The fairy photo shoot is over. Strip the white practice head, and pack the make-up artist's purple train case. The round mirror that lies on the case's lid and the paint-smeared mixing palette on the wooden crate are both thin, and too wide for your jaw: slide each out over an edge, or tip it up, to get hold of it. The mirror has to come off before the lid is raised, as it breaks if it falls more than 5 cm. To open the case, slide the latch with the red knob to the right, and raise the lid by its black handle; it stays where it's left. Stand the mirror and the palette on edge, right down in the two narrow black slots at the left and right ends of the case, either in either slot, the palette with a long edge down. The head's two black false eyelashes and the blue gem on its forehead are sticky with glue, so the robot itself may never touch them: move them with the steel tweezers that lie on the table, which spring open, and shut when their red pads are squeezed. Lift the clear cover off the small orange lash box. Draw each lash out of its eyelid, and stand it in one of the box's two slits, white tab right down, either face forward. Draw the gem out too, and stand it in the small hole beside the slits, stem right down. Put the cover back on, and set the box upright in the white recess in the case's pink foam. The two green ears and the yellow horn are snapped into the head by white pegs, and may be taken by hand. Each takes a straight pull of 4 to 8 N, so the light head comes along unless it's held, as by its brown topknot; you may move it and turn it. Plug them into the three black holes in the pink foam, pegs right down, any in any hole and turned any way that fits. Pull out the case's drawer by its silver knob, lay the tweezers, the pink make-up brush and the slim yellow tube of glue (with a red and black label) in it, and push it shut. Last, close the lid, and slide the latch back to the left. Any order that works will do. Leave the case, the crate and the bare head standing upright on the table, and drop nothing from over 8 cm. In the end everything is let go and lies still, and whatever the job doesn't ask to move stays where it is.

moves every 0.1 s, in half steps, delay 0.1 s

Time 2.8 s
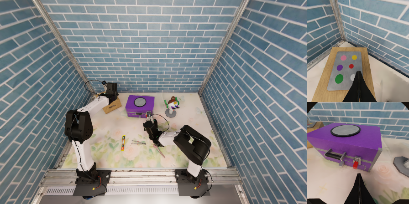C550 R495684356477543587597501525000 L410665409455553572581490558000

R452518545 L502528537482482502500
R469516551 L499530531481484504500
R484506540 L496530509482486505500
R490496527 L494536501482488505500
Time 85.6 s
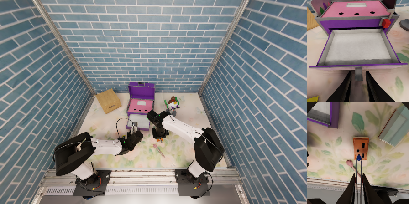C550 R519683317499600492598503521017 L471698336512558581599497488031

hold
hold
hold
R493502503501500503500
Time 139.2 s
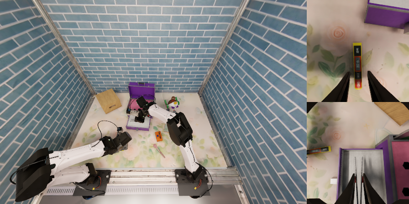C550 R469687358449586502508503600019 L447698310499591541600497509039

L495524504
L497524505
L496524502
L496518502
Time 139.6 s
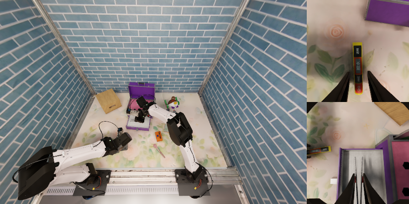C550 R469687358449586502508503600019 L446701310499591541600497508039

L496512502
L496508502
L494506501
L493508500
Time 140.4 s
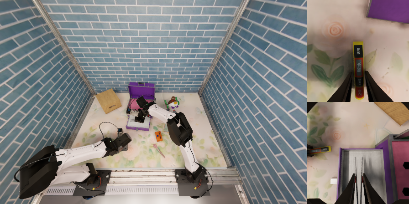C550 R469687358449586502508503600019 L446703310499591541600497509019

hold
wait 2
L500500500500500500490
hold
hold
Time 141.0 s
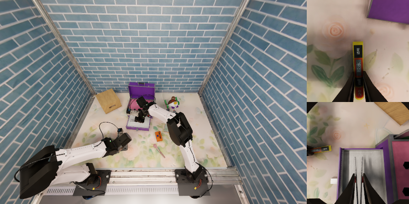C550 R469687358449586502508503600019 L446703310499591542600497509019

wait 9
R499510502
R501524503
R501534506
R501540506
R499538509
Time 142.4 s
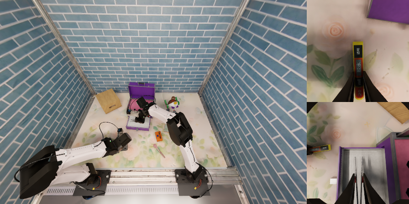C550 R470689358450586501508503600019 L446703310499591542600497509019

R497534508
R497536508
R498540506
R498544506
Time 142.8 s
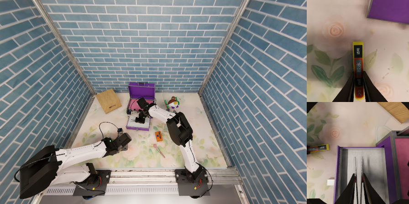C550 R470690358449586503508502600019 L446703310499591542600497509019

R500550504
R500548504
R498548503
R499546502
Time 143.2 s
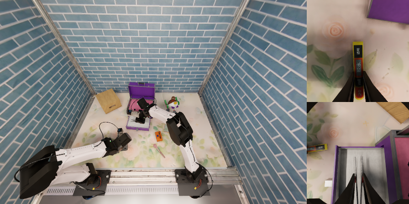C550 R470691359448585504508501600019 L446703310499591542600497509019

R499544502494500498500
R500546500495500497500
R500546500495500497500
R501542498495500497500
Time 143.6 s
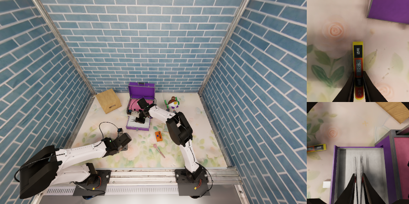C550 R470692360448585504508500600019 L446703310499591542600497509019

R499526497494500498508
R498508499497500501508
R497496501
R497494501
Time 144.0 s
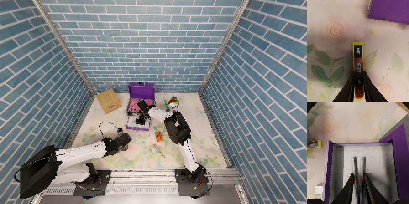C550 R470697359450586502508503600026 L446703310499591542600497509019

R497494501
R498494499
R498494499
R498494499
R498494499
R497494501
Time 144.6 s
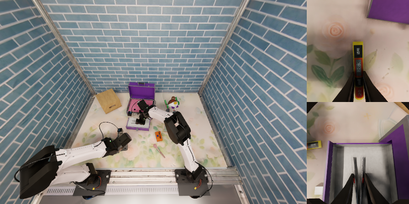C550 R470697359449586502508503600026 L446703310499591542600497509019

R499496502
R499496502
R499496502
R499496502
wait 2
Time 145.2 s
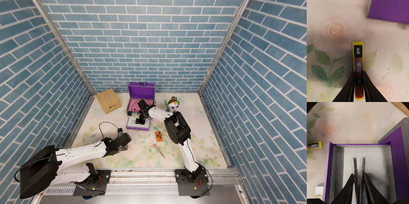C550 R470697359449586502508503600026 L446703310499591542600497509019

hold
hold
hold
hold
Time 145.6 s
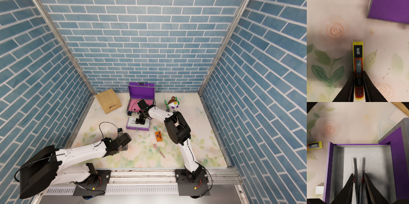C550 R470697359449586502508503600026 L446703310499591542600497509019

R501472498
R499442497
R504418493500504500500
R510404485501506498500
R528406464498514496500
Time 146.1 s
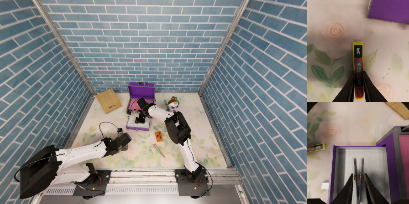C550 R470691359450586500508504600026 L446703310499591542600497509019

R540410450497520493500
R565432425494532487500
R582462403489540481500
R590492387488546478507 L500470500
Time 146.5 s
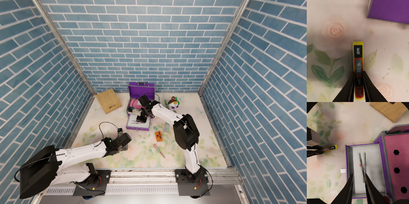C550 R478678350452588504520507598026 L446703310499591542600497509019

R591504389491550480507 L500442500
R592512398498554482500 L507414512496514502490
R587510409503558485500 L516400523492528505490
R585512417507560490500 L522410536481552511490
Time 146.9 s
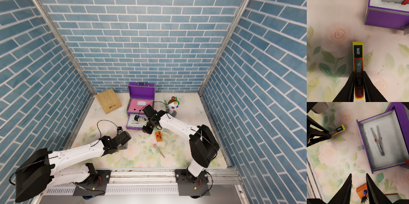C550 R492680331462592505538511592032 L447696312500591542600497507019

R585516419510560492500 L524426537471574519490
R587524421512560496500 L530442538466590519490
R587530421514562497500 L537454536465602518490
R573546438514556500500 L541462532467608510490
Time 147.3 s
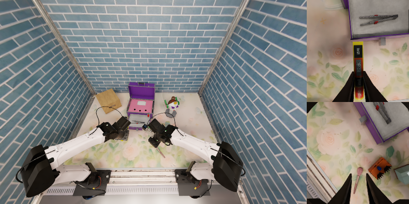C550 R508684310470594514562508578032 L451682323506596529596502473019

R560562455514550500500 L545466534472610503490
R538566486512538500500 L547474535477610495490
R520562506513526501500 L548480536480610490490
R503532521516518505500 L550488537486610484490
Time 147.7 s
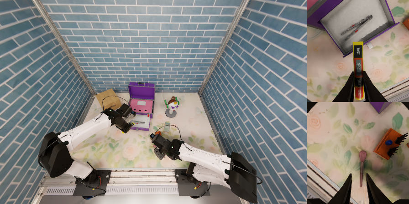C550 R516693301475595519573506568032 L455679332513598514577498436019

R496514521516512505500 L553492539491610477490
R495502518514508504500 L555502540498608470490
R497502515511506502500 L556510543501608465490
R502504511510504499500 L553518539505600463490
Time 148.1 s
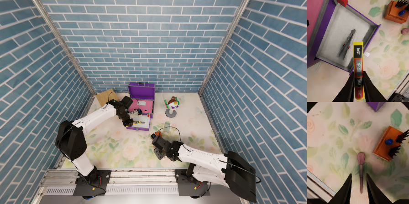C550 R516695302474594522576506564032 L461680342525597500538490408019

R505506510508504498500 L554522538508592462490
R506506506508502498500 L544526521506568468490
R507504504 L535528508505546474490
L526514500503526481490
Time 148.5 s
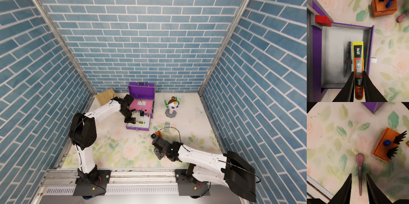C550 R516696303474593525577504564032 L466688349534593489499489401019

R501496503 L522502500501516484490
R499496502 L516498498499508487490
L514498497498506489490
L512498496497504491490
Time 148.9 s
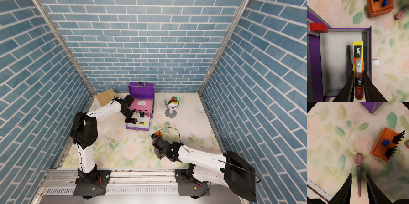C550 R516696303475593527577503563032 L467689350537592489491492401019

L512498496497504491490
L510500495495502492490
L507500497496502495490
hold
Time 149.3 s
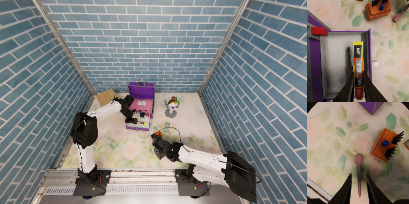C550 R516696304474593527577503563032 L469689350539591488489491401019

hold
L500496500
L499496502
L499496502
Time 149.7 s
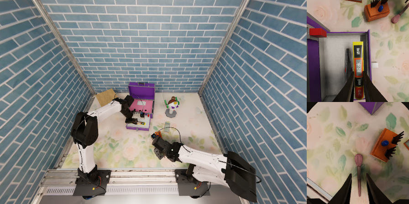C550 R516696304474593527577503563032 L469689350540590487489490401019

L499496502
L499496502
L499496502
hold
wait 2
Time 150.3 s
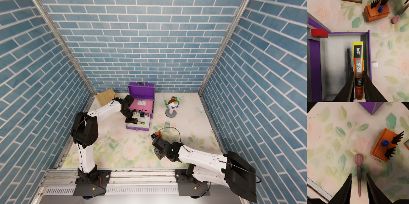C550 R516696304474593527577503563032 L469689350540590487489490401019

hold
R500508500
R500516500
R500522500
R501526498498498499500
R500522500
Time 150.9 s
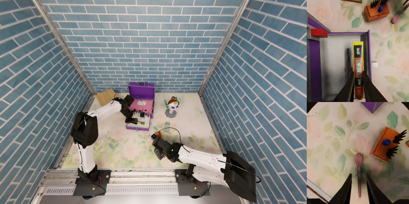C550 R516697303474593527577503564032 L469689350540591486489490401019

R497520501
R496522502
R498524503
R499520502
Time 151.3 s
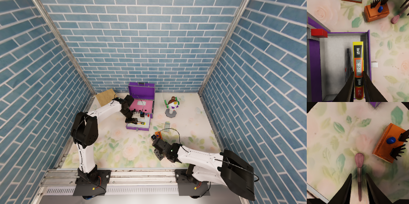C550 R516700303474593526577503564032 L469689350540591486489490401019

R498512503
R498506503
R498506503
R501508503
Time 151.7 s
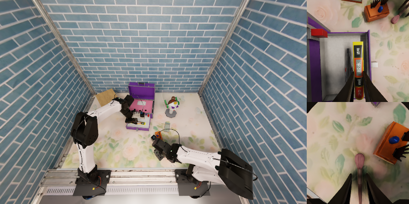C550 R516701303474593526577503564032 L469689350540591486489490401019

R502508501
R502506501501500498478
R502504501500500500478
R502502501500500500487
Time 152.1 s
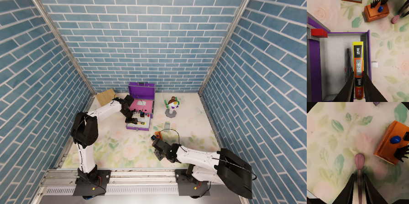C550 R516702303474593526576503564013 L469689350540591486489490401019

hold
hold
hold
R500500500500500500495
hold
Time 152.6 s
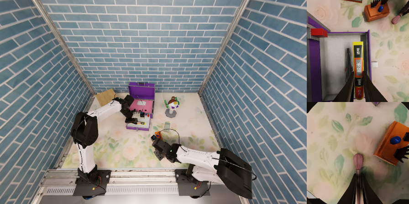C550 R516702303474593526576503564013 L469689350540591487489490401019

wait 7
L500512500
L501526498
L501536498
L499542494
